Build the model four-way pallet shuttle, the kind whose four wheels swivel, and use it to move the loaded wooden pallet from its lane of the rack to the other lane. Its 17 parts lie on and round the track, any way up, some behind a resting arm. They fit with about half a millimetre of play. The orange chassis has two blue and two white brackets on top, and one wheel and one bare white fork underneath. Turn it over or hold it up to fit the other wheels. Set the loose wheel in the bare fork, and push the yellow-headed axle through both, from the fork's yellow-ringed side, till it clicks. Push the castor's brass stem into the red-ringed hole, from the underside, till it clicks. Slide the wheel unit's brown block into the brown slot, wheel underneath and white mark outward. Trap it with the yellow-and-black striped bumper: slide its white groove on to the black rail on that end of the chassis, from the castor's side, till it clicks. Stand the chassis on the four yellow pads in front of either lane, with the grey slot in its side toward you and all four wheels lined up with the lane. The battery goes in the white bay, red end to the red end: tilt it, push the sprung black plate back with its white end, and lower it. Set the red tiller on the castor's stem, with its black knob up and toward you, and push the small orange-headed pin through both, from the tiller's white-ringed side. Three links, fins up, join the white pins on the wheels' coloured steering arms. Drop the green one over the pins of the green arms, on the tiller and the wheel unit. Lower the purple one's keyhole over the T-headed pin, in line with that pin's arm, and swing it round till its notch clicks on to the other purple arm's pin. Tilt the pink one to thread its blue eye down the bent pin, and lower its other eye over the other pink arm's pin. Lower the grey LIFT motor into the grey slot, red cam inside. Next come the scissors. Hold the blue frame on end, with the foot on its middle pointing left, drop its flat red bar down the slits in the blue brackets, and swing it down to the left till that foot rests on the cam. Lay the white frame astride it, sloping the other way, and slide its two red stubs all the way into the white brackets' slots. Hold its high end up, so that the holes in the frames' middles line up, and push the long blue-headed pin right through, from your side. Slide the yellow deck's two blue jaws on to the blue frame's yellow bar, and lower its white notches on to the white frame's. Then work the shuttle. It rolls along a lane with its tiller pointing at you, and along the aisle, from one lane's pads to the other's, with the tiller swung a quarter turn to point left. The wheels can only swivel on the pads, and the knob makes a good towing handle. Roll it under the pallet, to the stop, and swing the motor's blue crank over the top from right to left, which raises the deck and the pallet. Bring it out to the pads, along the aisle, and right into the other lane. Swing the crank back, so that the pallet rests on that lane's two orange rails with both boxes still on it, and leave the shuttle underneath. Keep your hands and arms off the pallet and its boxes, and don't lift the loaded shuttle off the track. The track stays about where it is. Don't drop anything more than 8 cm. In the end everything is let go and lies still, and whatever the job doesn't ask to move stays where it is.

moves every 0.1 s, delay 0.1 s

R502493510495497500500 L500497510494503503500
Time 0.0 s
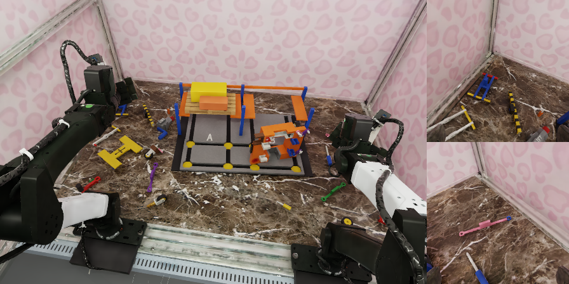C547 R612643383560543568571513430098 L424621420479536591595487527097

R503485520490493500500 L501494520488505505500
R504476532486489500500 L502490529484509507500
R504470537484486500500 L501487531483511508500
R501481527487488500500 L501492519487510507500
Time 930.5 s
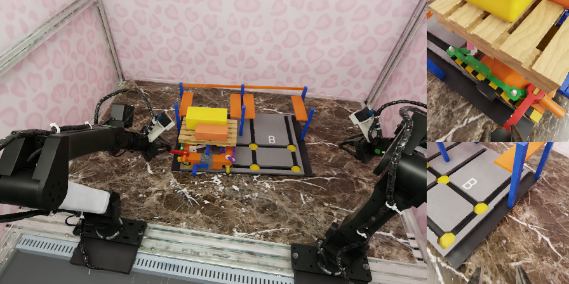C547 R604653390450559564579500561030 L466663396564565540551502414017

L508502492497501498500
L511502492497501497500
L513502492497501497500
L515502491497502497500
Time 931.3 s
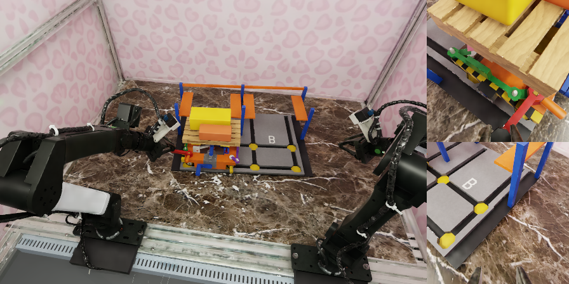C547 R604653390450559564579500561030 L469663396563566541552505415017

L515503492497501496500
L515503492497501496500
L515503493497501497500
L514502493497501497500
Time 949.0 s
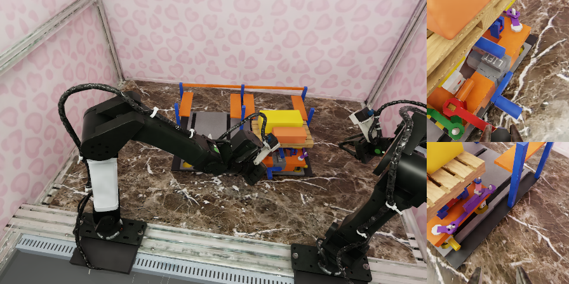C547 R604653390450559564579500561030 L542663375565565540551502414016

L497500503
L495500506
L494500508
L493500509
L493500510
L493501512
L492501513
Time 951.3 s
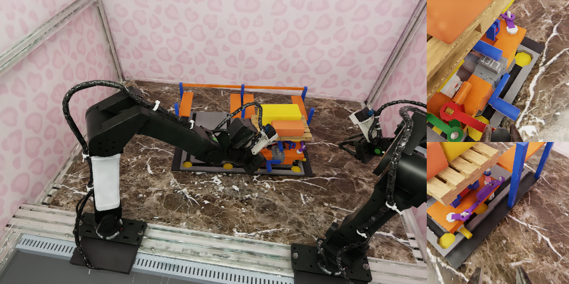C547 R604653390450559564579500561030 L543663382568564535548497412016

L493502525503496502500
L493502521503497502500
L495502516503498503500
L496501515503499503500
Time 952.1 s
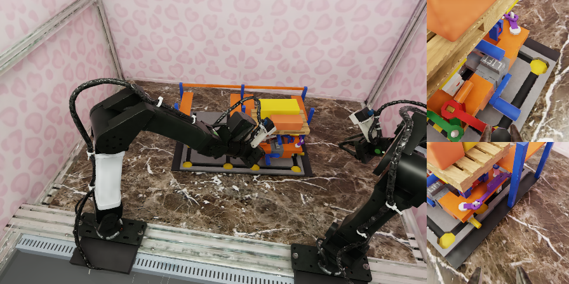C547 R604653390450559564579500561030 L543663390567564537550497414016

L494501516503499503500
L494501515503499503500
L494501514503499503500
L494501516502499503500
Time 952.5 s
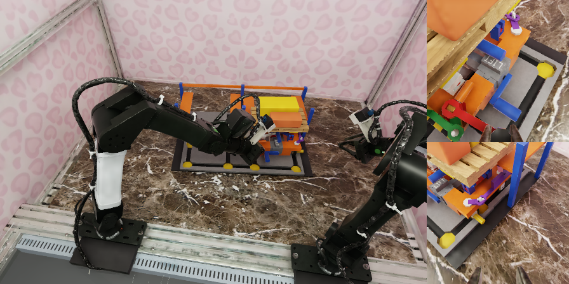C547 R604653390450559564579500561030 L543663393567564538551498414016

L495501517502499503500
L495501516502499503500
L494501515502499503500
L494501516502499504500
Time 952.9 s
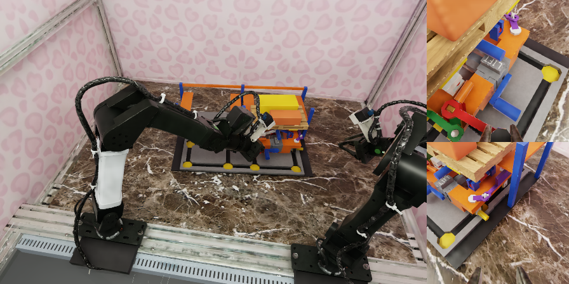C547 R604653390450559564579500561030 L543663395567563538551497414016

L494501515503499504500
L494501516503499504500
L493501516503499503500
L493501516502499503500
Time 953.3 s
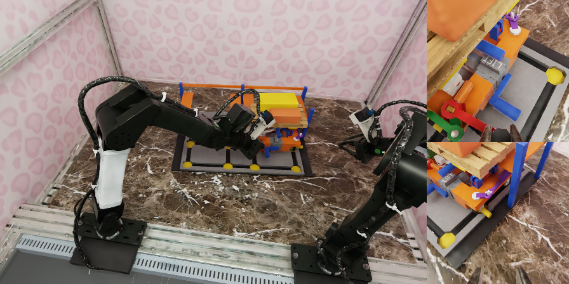C547 R604653390450559564579500561030 L543663398567564538550498414016

L493501517502499503500
L494501517502499503500
L494501516503499503500
L494501515503500503500
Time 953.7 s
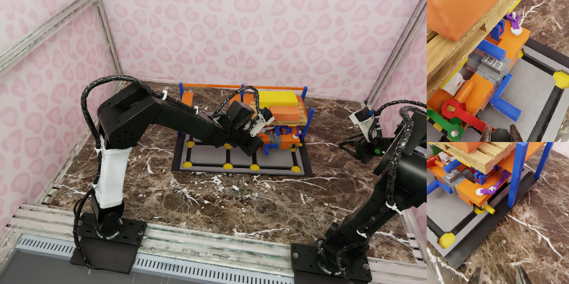C547 R604653390450559564579500561030 L543663401567564538551498414016

L494501515502500503500
L494501515502500503500
L494501515502499503500
L494501515502499503500
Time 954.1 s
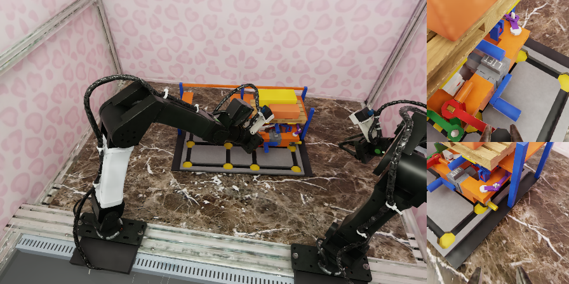C547 R604653390450559564579500561030 L543663403567563538551498414016

L494501514502499504500
L494501515502499504500
L493501516502499504500
L493501516503499503500
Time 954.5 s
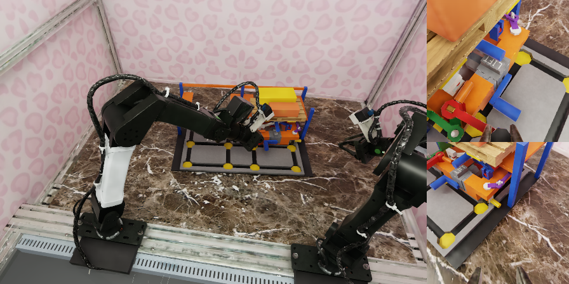C547 R604653390450559564579500561030 L544663406567564538551498414016

L492501516503499503500
L493501516503499503500
L494501516502499503500
L494501516502499503500
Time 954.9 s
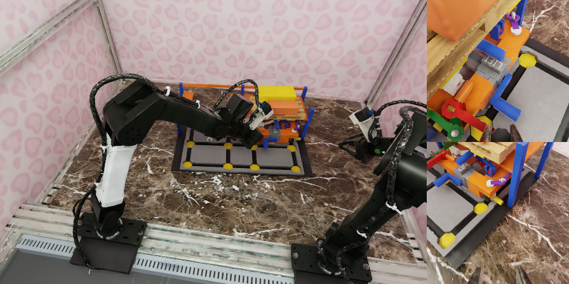C547 R604653390450559564579500561030 L544663408567564538551498414016

L493501516502500503500
L493501515502500503500
L493501515502500503500
L494501515502499503500
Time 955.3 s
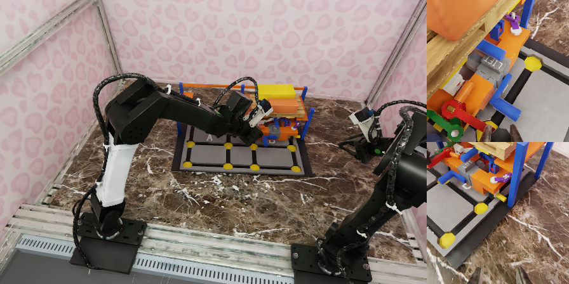C547 R604653390450559564579500561030 L544663411567564538551498414016

L494501514502499503500
L493501512502499504500
L493501509502500504500
L493501508502500503500
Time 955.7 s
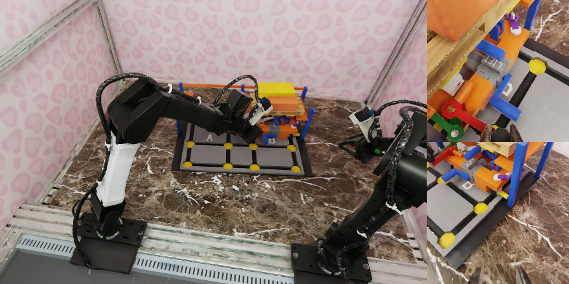C547 R604653390450559564579500561030 L544663413567564538551498414016

L493501507502499503500
L493501507502499503500
L493501507502499503500
L493501507502499503500
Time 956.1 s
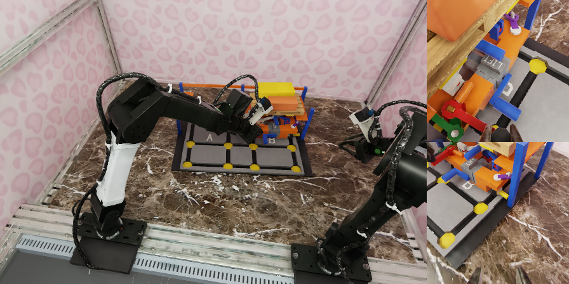C547 R604653390450559564579500561030 L544663413567564538550498414016

L494501506502499502500
L496500504
L497500502
L497500502
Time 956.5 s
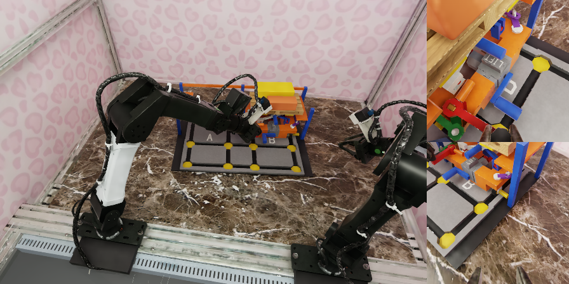C547 R604653390450559564579500561030 L543663414566564538550500413016

L498500502
L498500502
L498500502
L498500502
L498500501
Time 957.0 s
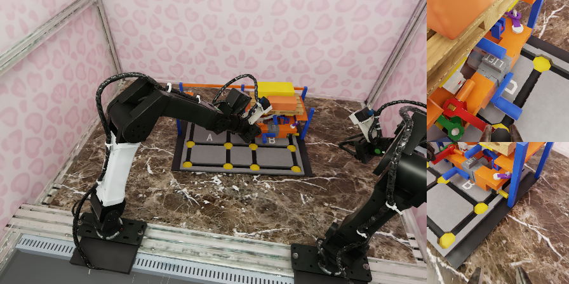C547 R604653390450559564579500561030 L543663415566564538550500413016

hold
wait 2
R488508505494501498500
R476515510489501496500
R466520513486505494500
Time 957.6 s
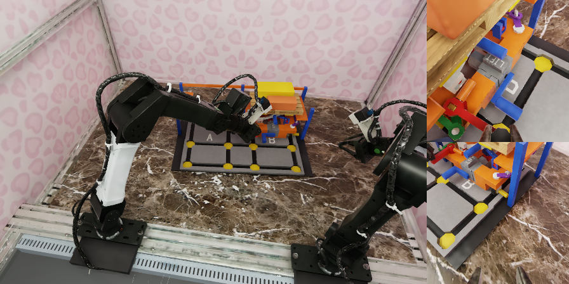C547 R603654390450560563579502561030 L543663415566564539550500414016

R465520512485510491500
R479514510489513491500
R483509514493518491500
R481508516495522491500
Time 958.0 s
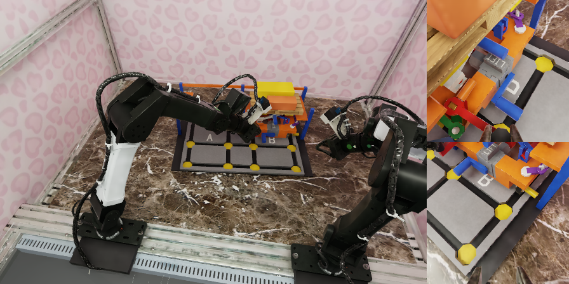C547 R588660393454571553580507560030 L543663415566564539551501414016

R488506513497520492500
R485498516502522494500
R485494519506527495500
R490493517507523496500
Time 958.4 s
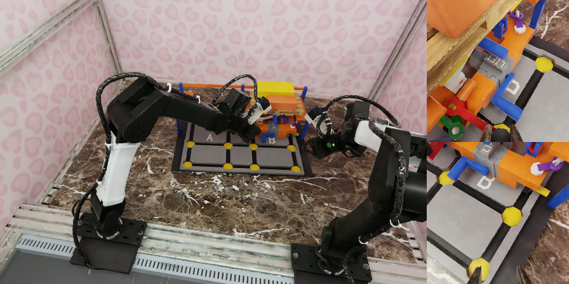C547 R579663394466577554588506547030 L543663415566564539551501414016

R485486518511523499500
R486480519515527502500
R480476516518529506500
R475470515520528509500
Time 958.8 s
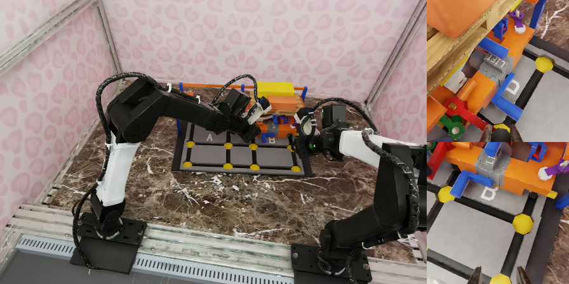C547 R569664395476576561595504532030 L543663415566564539551501414016

R482466517522529513500
R484464516523528516500
R484466515523527519500
R484467515523525521500
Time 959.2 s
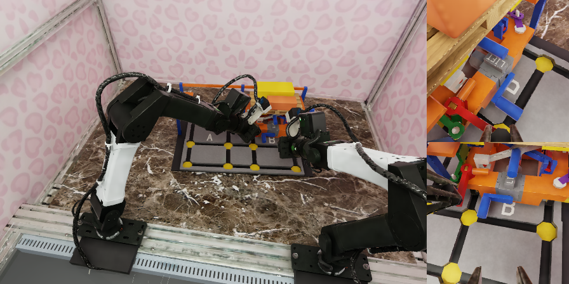C547 R558660395481566572598512515030 L542663415566564539551501414016

R484477521523523521500
R484486526522521521500
R491500530518517516500
R498504531516513511500
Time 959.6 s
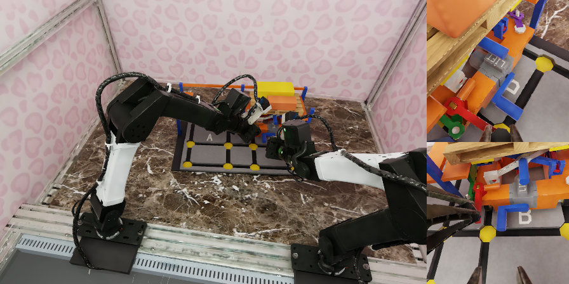C547 R550662397484556581597526501030 L542663415566564539551501414016

R502499530516510508500
R502489526516507506500
R502486522515506505500
R503487518514506505500
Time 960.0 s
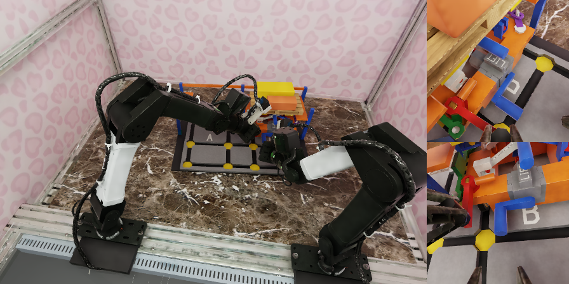C547 R548671402485554583595531497030 L542663415566564539551501414016

R504492516512506504500
R505494514511505503500
R506490513511505502500
R506488512511505502500
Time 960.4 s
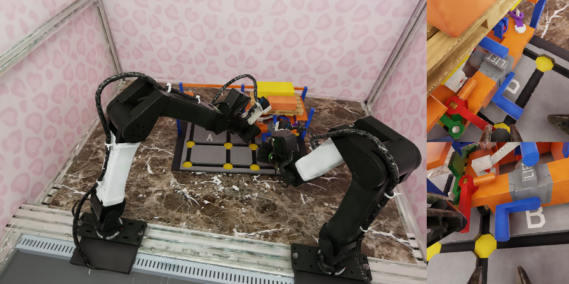C547 R548674404485552584595532497030 L542663415566564539551501414016

R506488511510505502500
R506491510510505502500
R506493509509505502500
R507491509509505501500
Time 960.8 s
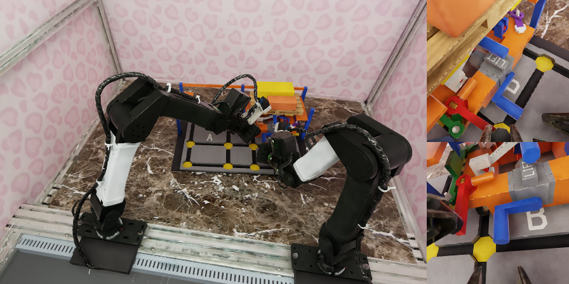C547 R547676405485550585594533497030 L542663415566564539551501414016

R507486509509505501500
R507483509509505501500
R507483508509504501500
R507484508508504501500
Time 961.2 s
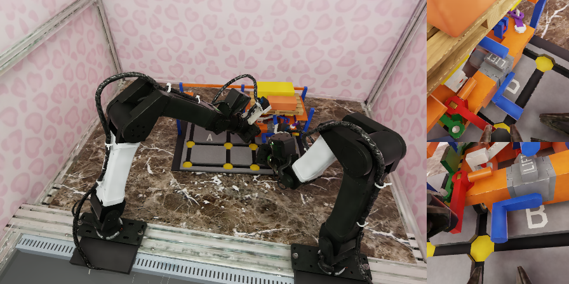C547 R547677405485550585594533497030 L542663415566564539551501414016

R506484508508504501500
R505486507508504501500
R503488505506503501500
R501491503505501501500
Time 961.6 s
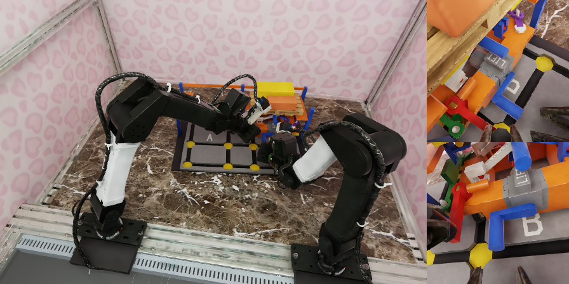C547 R549675406487546588594534496030 L542663415566564539551501414016

R500495502
R499498501
hold
hold
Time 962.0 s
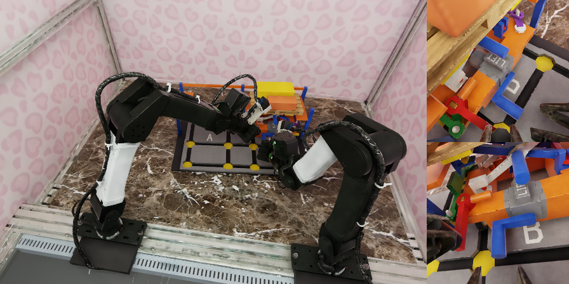C547 R549673407488543590594535496030 L542663415566564539551501414016

R500502499
R500502499
R500502499
R500502499
R500502499
R500502499
R499502499
R499502499
R499502499
R499502499
R499502499
R499502499
R499502499
R499505507499501500500
R498507513
R498504515
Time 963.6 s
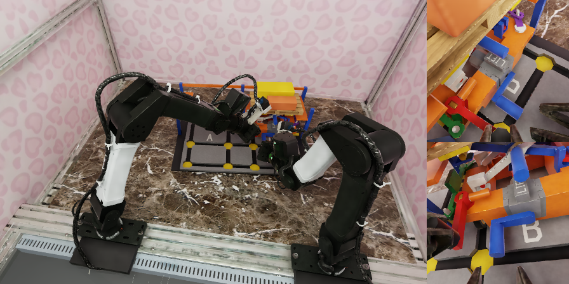C547 R549675407488544589594534496030 L542663415566564539551501414016

R497497519
R497493518503501501500
R497495518503501501500
R498496516
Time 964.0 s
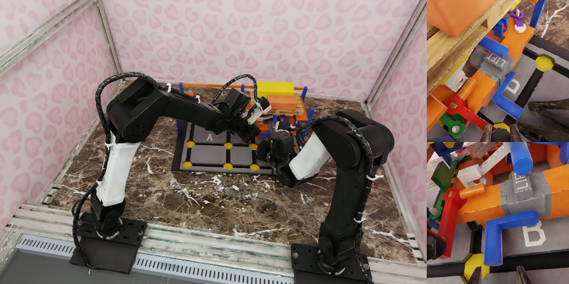C547 R549677410489546588594533495030 L542663415566564539551501414016

R499495513
R498493513503500501500
R497492515504500501500
R497493517504500501500
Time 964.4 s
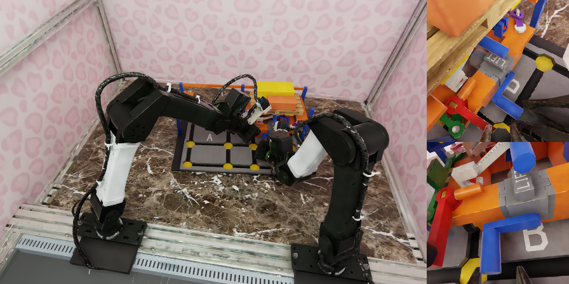C547 R549679412489547588594533494030 L542663415566564539551501414016

R497493514503500501500
R498490511504500501500
R498489509504500501500
R498490509504500501500
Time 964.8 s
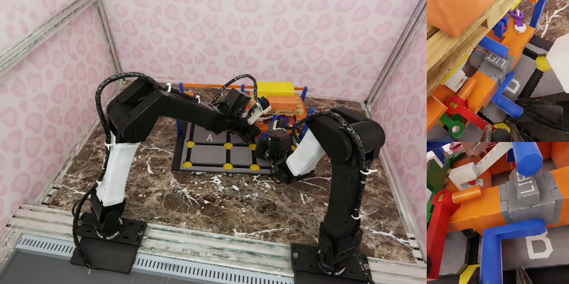C547 R548680414489547588594533494030 L542663415566564539551501414016

R498490509504500502500
R498490509504500502500
R498490508504500501500
R499493505503500501500
R499495503
R500498501
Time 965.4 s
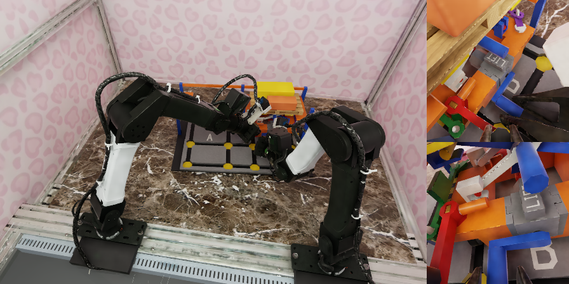C547 R548678416488544589594534495030 L542663415566564539551501414016

hold
hold
hold
R500500500500500500495
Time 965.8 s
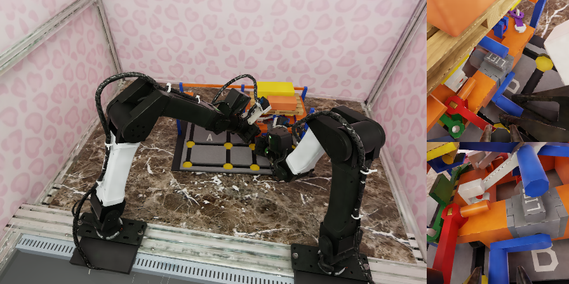C547 R548677416488543589594534496030 L542663415566564539551501414016

R500500500500500500495
R500500500500500500494
R500500500500500500494
R500500500500500500494
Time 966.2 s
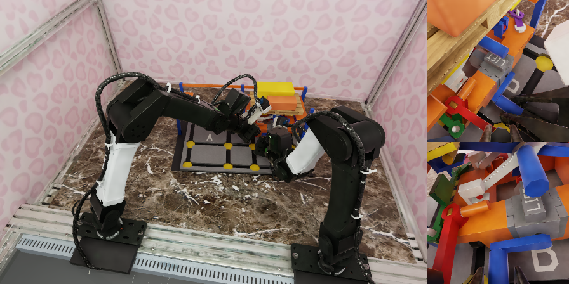C547 R548677416488543589594534496025 L542663415566564539551501414016

R500500500500500500494
R500500500500500500494
R500500500500500500494
R500500500500500500494
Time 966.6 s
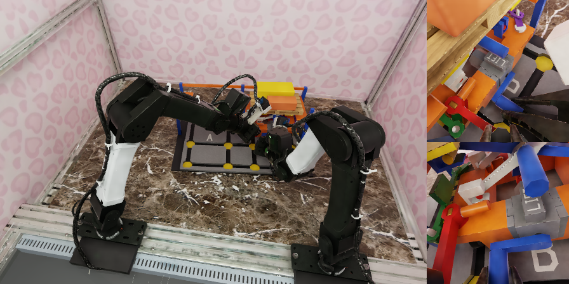C547 R548677416488543589594534496018 L542663415566564539551501414016

R500500500500501500494
R500500500500501500495
R500500500500501500495
R500500500500501500507
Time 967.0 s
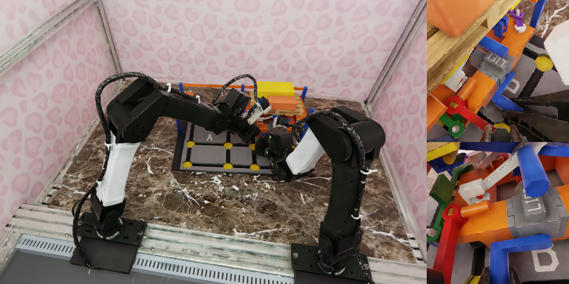C547 R548677416488543589594534496016 L542663415566564539551501414016

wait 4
R502500500
R502500500
R502500501
R502501500
R502500500
hold
R502497500
R502494500
R502493500
R502491500
R503488500
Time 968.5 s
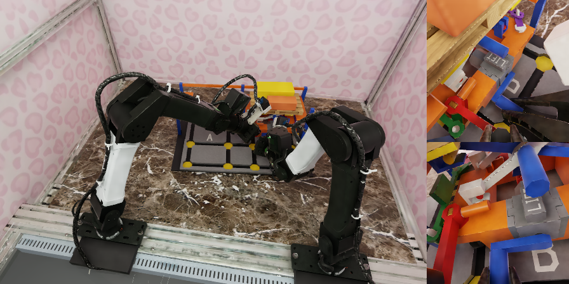C547 R548677416488543589594534496016 L542663415566564539551501414016

R503487499
R504485500
R505484499
R506485499
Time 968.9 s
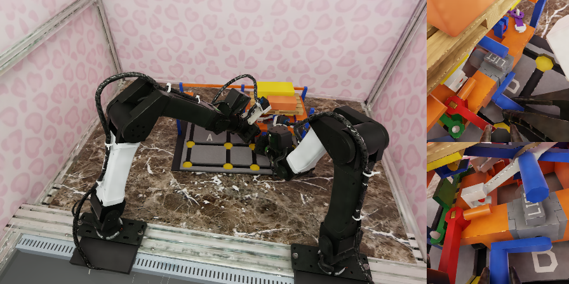C547 R548676416489544589594534495016 L542663415566564539551501414016

R508485499
R509486500
R509488499
R510488499
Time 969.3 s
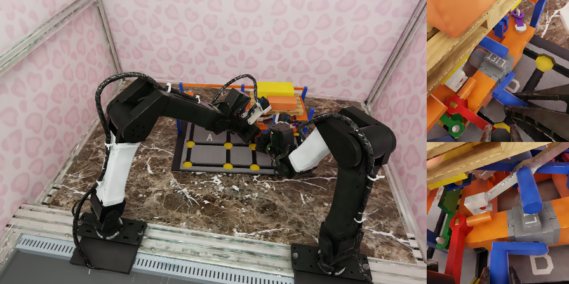C547 R549673416489544589594534495016 L542663415566564539551501414016

R511489498
R511490498
R512491498
R514492498
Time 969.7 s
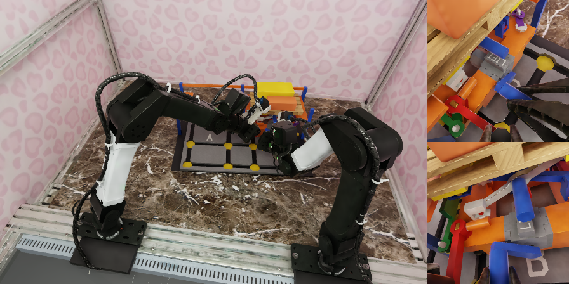C547 R550671416488544589594535495016 L542663415565564540551501414016

R514492498
R516493498
R516494498
R516495498
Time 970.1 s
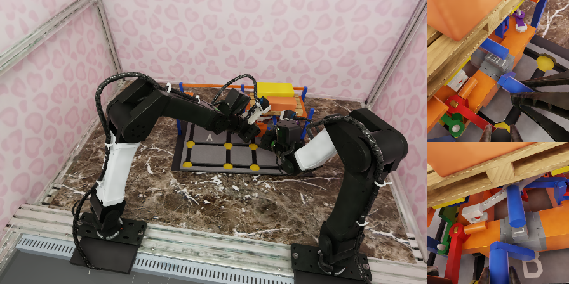C547 R552670416488543589593536495016 L542663415565564540551501414016

R517496498
R517498498
R517498498
R517500498
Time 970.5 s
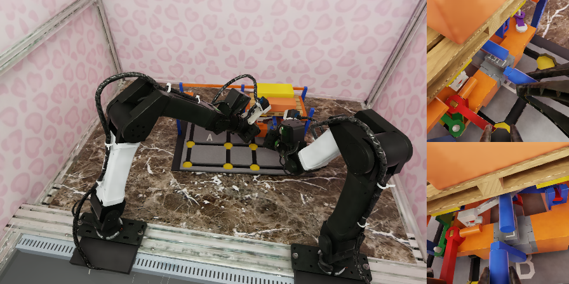C547 R555669416487543589593537495016 L542663415565564540551501414016

R500500500500500500500
R500500500
hold
hold
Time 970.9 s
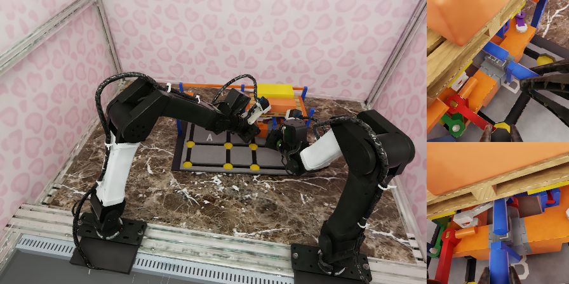C547 R556668416488543589593536495016 L542663415565564540551501414016

hold
R503500500500500499500
R506499500
R508498500500500498500
R511499499
R513500499
R515501499
R515502499
R515503499
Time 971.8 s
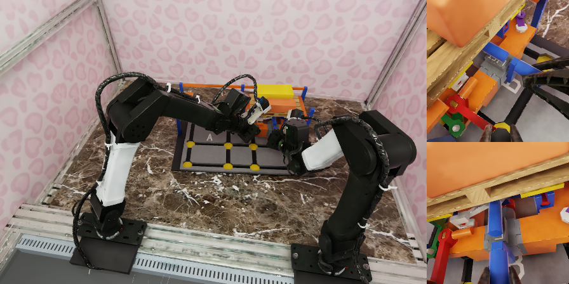C547 R558668416488543589593536495016 L542663415565564540551501414016

R514504499
R512505499
R509505499
R507505500
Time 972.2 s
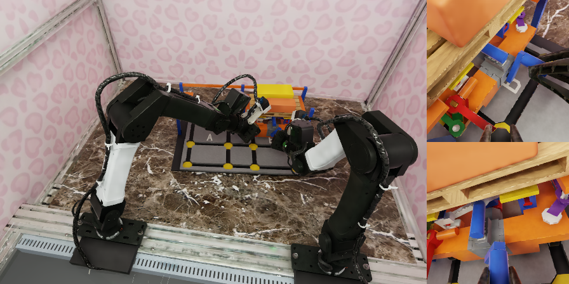C547 R562670415490544589594534494016 L542663415565564540551501414016

R506505500
R504505500502497501500
R503503500502497501500
R501503500503497501500
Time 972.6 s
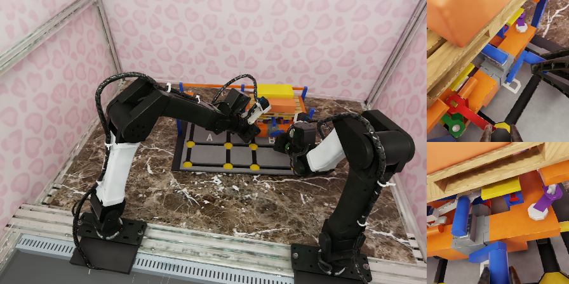C547 R565673415491545589594533492016 L542663415565564540551501414016

R500502500503497501500
R500502500503497501500
R500502500503497502500
R500502500503497502500
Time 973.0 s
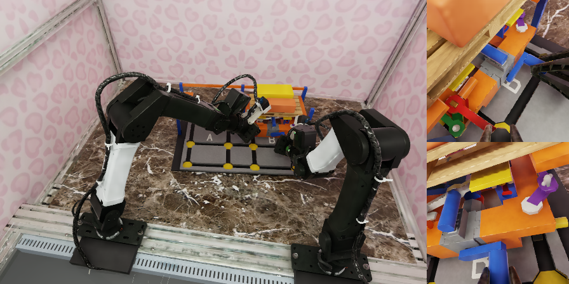C547 R566675415491546589594533492016 L542663415565564540551501414016

R499502500503497502500
R498501500503497501500
R497502500503497501500
R496503500503497501500
